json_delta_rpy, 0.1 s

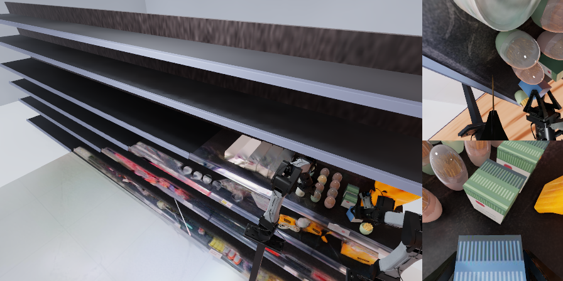R 374 -178 66, 64 32 -70, 45 -89 1, 69. L 324 77 118, 7 -51 -86, 70 -59 40, 0. Camera -677 205 1094, 71 39 -59, 48 -88 0

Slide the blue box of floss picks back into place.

{"right": {"rotation": {"roll": -0.1, "pitch": 0.0, "yaw": 0.1}}}
